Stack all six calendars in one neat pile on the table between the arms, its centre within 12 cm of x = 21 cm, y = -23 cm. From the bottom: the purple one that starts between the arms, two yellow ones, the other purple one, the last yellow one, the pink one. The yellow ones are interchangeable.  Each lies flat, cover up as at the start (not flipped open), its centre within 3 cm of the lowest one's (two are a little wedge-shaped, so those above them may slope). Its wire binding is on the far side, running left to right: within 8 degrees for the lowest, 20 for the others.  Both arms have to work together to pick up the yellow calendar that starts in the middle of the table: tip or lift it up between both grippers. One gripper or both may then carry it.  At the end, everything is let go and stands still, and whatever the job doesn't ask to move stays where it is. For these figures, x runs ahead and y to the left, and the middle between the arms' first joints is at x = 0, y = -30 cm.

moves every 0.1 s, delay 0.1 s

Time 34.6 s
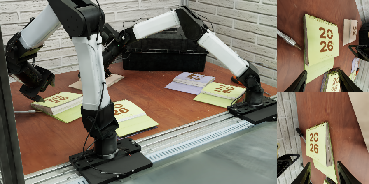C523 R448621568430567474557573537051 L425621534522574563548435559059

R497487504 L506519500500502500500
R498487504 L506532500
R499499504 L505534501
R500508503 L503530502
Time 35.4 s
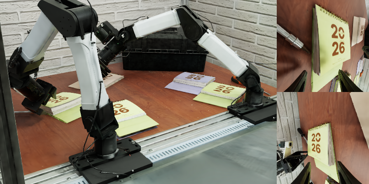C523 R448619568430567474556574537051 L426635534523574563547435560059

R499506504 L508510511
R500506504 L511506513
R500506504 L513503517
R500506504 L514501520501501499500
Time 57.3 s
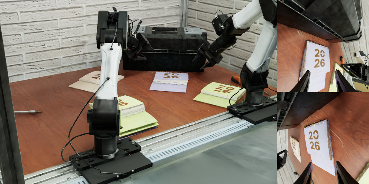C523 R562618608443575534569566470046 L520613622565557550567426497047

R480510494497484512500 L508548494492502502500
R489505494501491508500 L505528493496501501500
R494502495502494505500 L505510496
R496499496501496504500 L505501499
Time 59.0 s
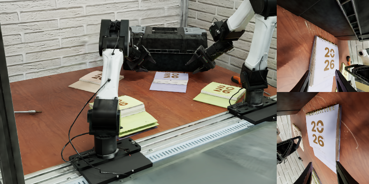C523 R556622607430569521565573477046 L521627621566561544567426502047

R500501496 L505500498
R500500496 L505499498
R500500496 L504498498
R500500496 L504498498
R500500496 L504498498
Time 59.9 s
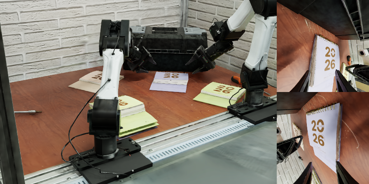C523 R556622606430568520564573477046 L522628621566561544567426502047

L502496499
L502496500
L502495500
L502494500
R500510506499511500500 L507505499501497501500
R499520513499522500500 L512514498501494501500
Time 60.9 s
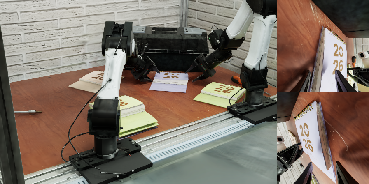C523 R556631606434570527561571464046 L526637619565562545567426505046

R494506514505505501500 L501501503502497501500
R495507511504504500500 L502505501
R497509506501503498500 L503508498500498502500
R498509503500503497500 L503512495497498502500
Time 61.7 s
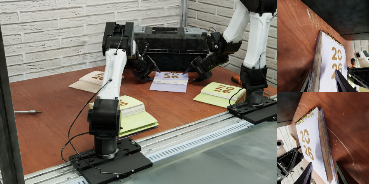C523 R553633609433568531559573466045 L527637621564559549567425503046

R493508499497502498500 L521524479490502501500
R492505500497501499500 L525523476489504500500
R490500502499500500500 L529518476491506499500
R487495505501499502500 L533512476492507498500
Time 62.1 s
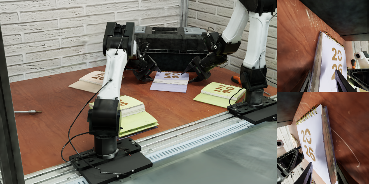C523 R552633609433568532558574466045 L527637621564559550567426503046

R485491507503499503500 L533505479495508497500
R483486510505498505500 L534498482497508497500
R482472512506498506500 L535478484499508496500
R481458513508498506500 L535458486501508496500
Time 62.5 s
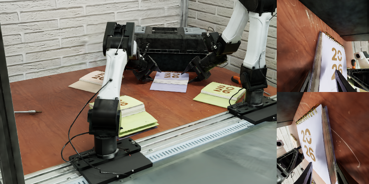C523 R552633609434568532558573466045 L527637622563559550567426503046

R481446512508498507500 L537442486502509495500
R481435512509497508500 L538426486504509495500
R472435502509494509500 L529422474506508494500
R465440488508491509500 L522424461507506493500
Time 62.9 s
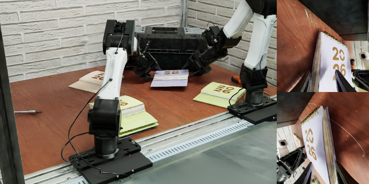C523 R552625610434568532559573466045 L527633620562561549568427506046

R455448467506486508500 L510435438505504492500
R448450455504483509500 L502443429505502491500
R445444452504483510500 L498442427505501491500
R446437454505484511500 L497437433507501491500
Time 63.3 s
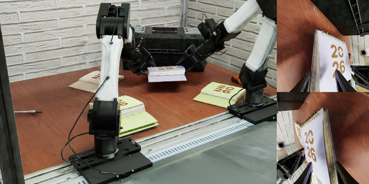C523 R544618597431569523564572473046 L518624602557565551569429514046

R445432457506485513500 L496434438509501491500
R444431457505486514500 L494435439510500491500
R442442454504486514500 L493449437509500491500
R441453451502486514500 L491461435508500492500
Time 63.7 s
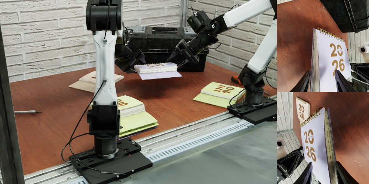C523 R532608580428569511567572484046 L506613581551564557567429521046

R439461449501486514500 L491473433506501492500
R437464450501486514500 L489479433505501492500
R435462451501487515500 L488482431504501492500
R434457453502488517500 L488486429503501492500
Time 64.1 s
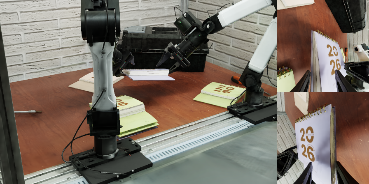C523 R521608560430572494572569494046 L495609560545563564564428527046

R433455453502489519500 L488490428502501493500
R433456453501489519500 L489495427501501493500
R436457455500490519500 L492498432500502493500
R440458458500491518500 L495501437499503493500
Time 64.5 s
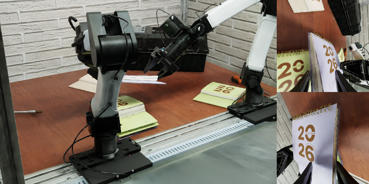C523 R508608543432571481572569505046 L483605540537560571560426531046

R447462465500494518500 L501506448499504492500
R452467470500495517500 L505511457499505492500
R458476478499497517500 L510517467499506492500
R461482483499498516500 L512519475500506492500
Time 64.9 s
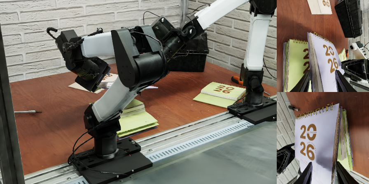C523 R500608531434570473570571512046 L475608526532560573556426536046

R466485489499500516500 L516520484501507492500
R470486492499500516500 L518519490502507492500
R473480493499501517500 L519509495504507492500
R472474494499501517500 L517500498505506492500
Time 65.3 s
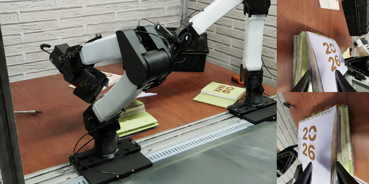C523 R498614529435571472571569513046 L474616521533563570556427539046

R471469494499501518500 L515493500506505493500
R472468493499500517500 L515491501506505493500
R472469493498500517500 L515492500505505492500
R473469492498500517500 L516492499505505492500
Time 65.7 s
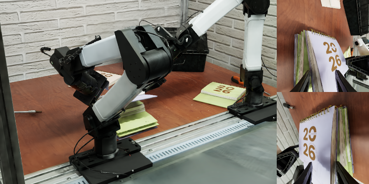C523 R498615530435571473570570513046 L474617521533563570556427539046

R473469492498500516500 L516492499505505492500
R473469492498500516500 L516492499505505492500
R473474491503500519500 L514496497509504495500
R472479490508501521500 L511501495514504499500
R474485491507501519500 L512505495512504499500
R476488494505501516500 L512504498510505498500
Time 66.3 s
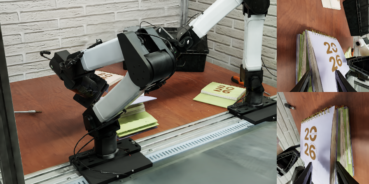C523 R497616529433570475568571516046 L473620520531562573557427538046

R480492499503502513500 L510502501507505498500
R483496501503502510500 L509504500505504497500
R487497502503502508500 L506502500504503497500
R490497504503503506500 L502499500504502499500
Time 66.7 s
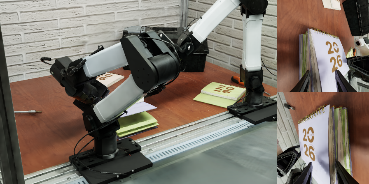C523 R497620529432569478567572518046 L473623519530560574559428536046

R495495507503503505500 L497496498504502500500
R500495510503503503500 L493494496503501501500
R505494512503503503500 L490493493
R509491512503502503500 L489489492502502501500
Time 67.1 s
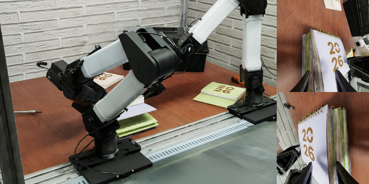C523 R498621529431569478567572518046 L472624518529560574558427536046

R509482513502502504500 L489483493503503502500
R508473513502502505500 L491479493504504502500
R506462511502502505500 L494470493504505502500
R506456509502501505500 L497462493503504501500
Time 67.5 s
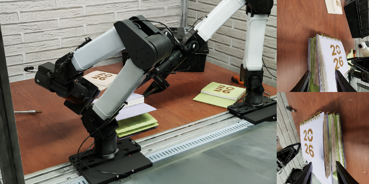C523 R501617532430568480566573518046 L466621516528561574558428537046

R516470525506504499500 L506457501502508500500
R524484543511507495500 L516457508500511498500
R539496559514510490500 L523462516498513496500
R550503565516510486500 L525468519497512494500
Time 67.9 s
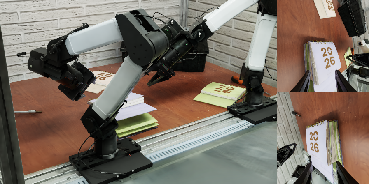C523 R508609543430570487568571519046 L466607519533560573566430528046

R562508562515510484500 L524475522495509494500
R570512558513509482500 L520480523494507495500
R577515549509507481500 L519484527494506497500
R580514544507506481500 L517486531495504498500
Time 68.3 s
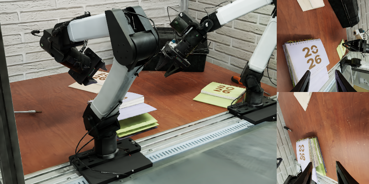C523 R525609561438578502577561517046 L475600525546560565566428521046

R579513533504505483500 L519489534496504499500
R577512524501503485500 L519490537497504499500
R571511513498501488500 L522493542498504500500
R566510507497500490500 L525494546498504501500
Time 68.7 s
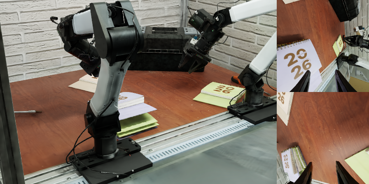C523 R549612575450586512587549509046 L484599534554562556566427518046

R558509500496499493500 L529497549499504501500
R553508497495498495500 L530498551500503501500
R547506494495498498500 L532500551501503501500
R543505492495497499500 L534502551501503501500
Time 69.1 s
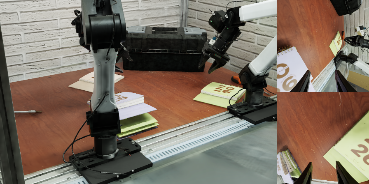C523 R568614579456589513590544500046 L497601547561564547566427514046

R538505490496497501500 L536503550502503501500
R534504489496497502500 L537504549502503501500
R531504487496497503500 L538506547502503501500
R528504487496497504500 L540507546502503501500
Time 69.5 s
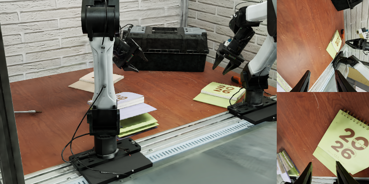C523 R582615580456589512589545494046 L511605560565565540567427511046

R526504486497498506500 L541510544502504501500
R524503487498498507500 L542511542502504501500
R523502487500499508500 L543513540502504500500
R521500487501499509500 L544515539501503500500
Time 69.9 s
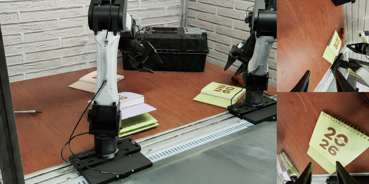C523 R594616579454587515587548487046 L527611571568566533568427507046

R520499488503500510500 L545516537501503500500
R519499489504500510500 L545517536501503500500
R519498491506502511500 L545519534501504500500
R519497493508503511500 L546520532500504500500
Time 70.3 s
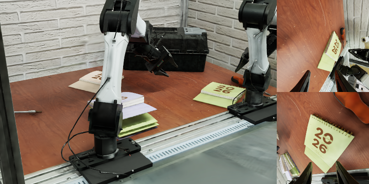C523 R604618577449583521582555482046 L543619581570565528568426503046

R517495495510504510500 L541521527500503501500
R514494497512504509500 L536521522499503501500
R505503498509501507500 L520515511
R497513498505499506500 L507509506
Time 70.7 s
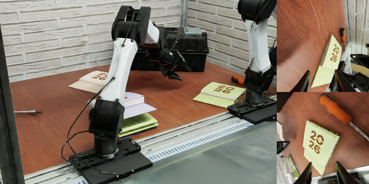C523 R612619576446577534576562480046 L557626589572565524567426498046

R492511499502497505500 L499504501498498502500
R493506499501498503500 L497501502499498502500
R497499501 L498501502
R495497500 L498501502
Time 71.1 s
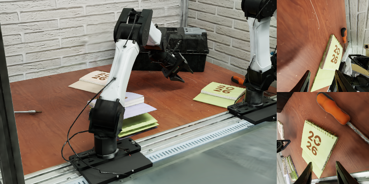C523 R612623576444575536575564483046 L558628589572565523567426499046

R494496499500500504500 L498500502
R493496499499500504500 L498500502
R493496499499500504500 L498500503
R493496499499500504500 L498500503
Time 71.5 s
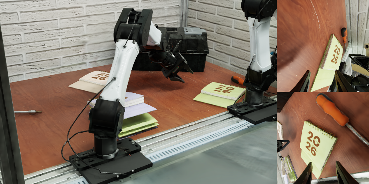C523 R612623576445575536576563484046 L558628589572565523567426499046

R493496499499500505500 L498500503
R493496498499500505500 L498500503
R493496498499500505500 L498500503
R493496498499500505500 L498500503
R492496498498500505500 L499501502
R492496498498500505500
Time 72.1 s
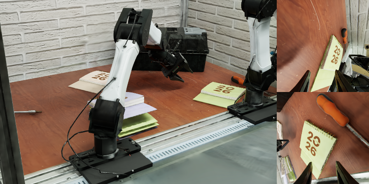C523 R612623576445575536576563485046 L558628589572566523568427499046

R492496498498500505500
R492496498498501505500
R492496498498501505500
R493496498498501505500
R493496498498501505500 L499502500
R492496498498501505500
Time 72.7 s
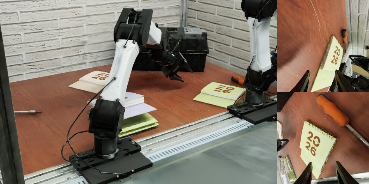C523 R612623576445575536576563485046 L558628590571566523568427500046

R492496498498501505500
R492496498498501505500
R493496498498501505500
R492496498498501505500
R492496498498501505500
R488506505498506505500
R485517511498512505500
R485521511498511505500
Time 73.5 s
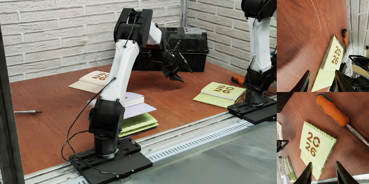C523 R611625576445575537575564483046 L558628590571566523568427500046

R492520510499509503500
R498514510500507502500
R496512509500505502500
R491507508499503503500
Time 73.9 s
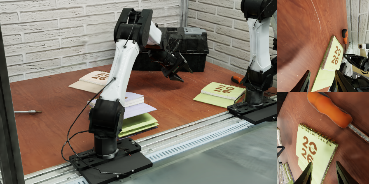C523 R608632578447575540574564478046 L558628590571566523568427500046

R487503509499503504500
R483500513499503505500
R480497517499503505500
R477496521499503505500
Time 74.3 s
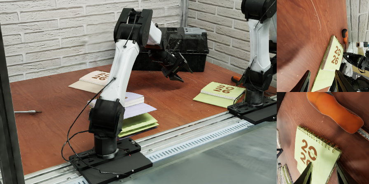C523 R605634581447575540574564479046 L558628590571566523568427500046

R475496522499505505500
R474496523498506505500
R475496524498507505500
R475497524498507505500
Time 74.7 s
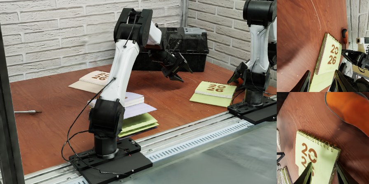C523 R597634587446574539575564482046 L558628590571566523568427500046

R476498523497507505500
R476498522498507503500
R477498523498507502500
R476499522499507501500
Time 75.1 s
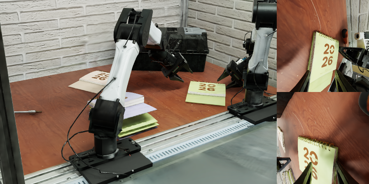C523 R587633592443573538572566481046 L558628590571566523568427500046

R477498523499508500500
R476499522499508500500
R476499521499508500500
R475499521500507500500
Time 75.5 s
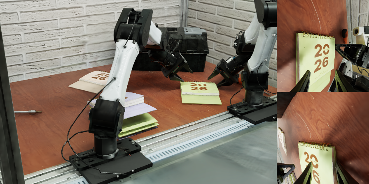C523 R578633596443574536572566480046 L558628590571566523568427500046

R474498521501507500500
R478497519501507500500
R483497517501507500500
R492498514500507499500
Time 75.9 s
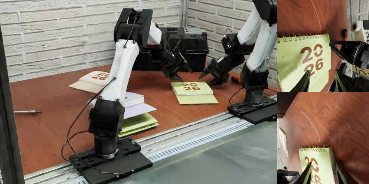C523 R570634599443573537572567480045 L558628590571566523568427500046

R497498512500506499500
R502495511501506498500
R504492511503505498500
R508485512504504498500
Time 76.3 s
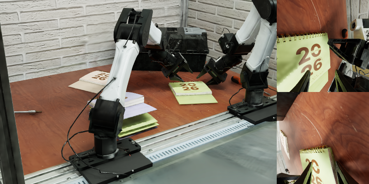C523 R568634600443573538571567477045 L558628590571566523568427500046

R510478512504504498500
R510466511505503499500
R508458508504502499500
R507462499499495497500 L495488499501499499500
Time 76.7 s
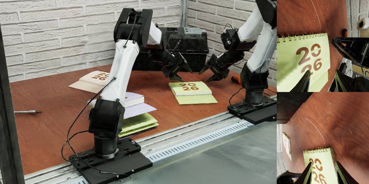C523 R571628602445572542571567477045 L558628590571566523568427500046

R506471490493489494500 L490475498
R508481479487481494500 L482464496503498499500
R509485469484475495500 L476450497505498498500
R511492461483470501500 L469452496506497498500
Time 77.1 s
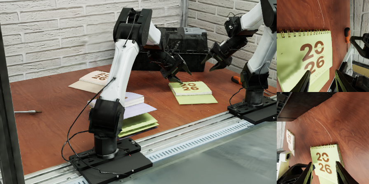C523 R573617602444576534575564482045 L555628588570568522569428503046

R509494455484466508500 L467460496507498498500
R506502454487469514500 L471483492504499498500
R502504456491473518500 L477500491502500498500
R497510468496481515500 L489513494
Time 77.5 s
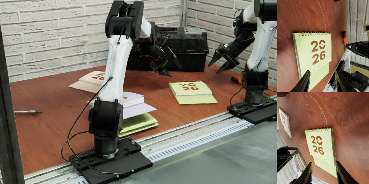C523 R579618592435576506575566491045 L544623586569568526569428506046

R495516479499488511500 L497516499503502498500
R494512486500493507500 L502504504506503497500
R495505493500496504500 L503497507506503497500
R497499500501499503500 L503496504505502498500
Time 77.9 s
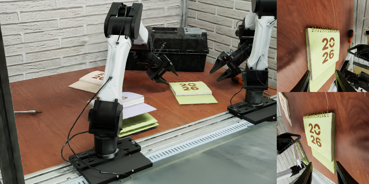C523 R579623586428569496569572498045 L542629585568568526569428507046

R497498500 L502496503503502498500
R498498499 L501497502503502498500
R498498498 L501497501502502499500
R498498497 L501497501502502499500
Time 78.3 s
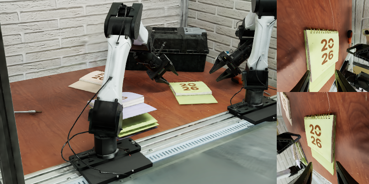C523 R578623586427569497569573501045 L542629585569568526569428506046

R498498497497500502500 L501497501502502499500
R498498497497500502500 L501497501502502498500
R498498497497500501500 L501497501
R498498497497500501500 L502497501
R498498497497500502500 L501497501
R498498497497500502500 L501497501
R498498497497500502500 L501497501
R498498497497500501500 L501497501
R498498497497501501500 L501498501
R498498497497501501500 L501498501
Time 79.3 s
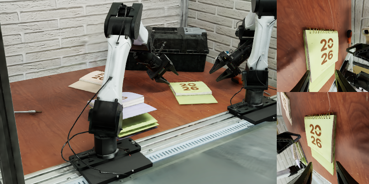C523 R578623586427568497568573501045 L542628585569567526569427505046

R498498497497501501500
R498498497497501501500
R498498497497501501500
R498498497497501501500
R498498497497500501500
R499499497
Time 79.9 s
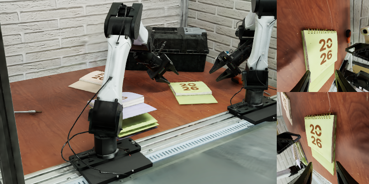C523 R578623586427568497568573500045 L543628585570566526568427504046

R499499498
hold
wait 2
R496491499499498500500 L499492497495496499500
R492483499499496500500 L498483495491492498500
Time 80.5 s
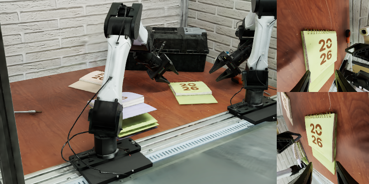C523 R578622586427568496568573499045 L543628586570566526568426503046

R489495500500495500500 L497495493486489497500
R488510500501494500500 L497506492484486497500
R492521500501496500500 L497511494488489498500
R496526500 L498514497492492499500
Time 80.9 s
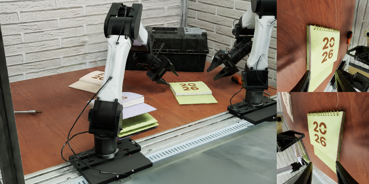C523 R575622585427567491568574502045 L542630583570567524565426518046

R497524503 L501513502497495500500
R496522504504500500500 L502516504499496500500
R495519505504500500500 L503518503499497501500
R496516504504500500500 L503516502
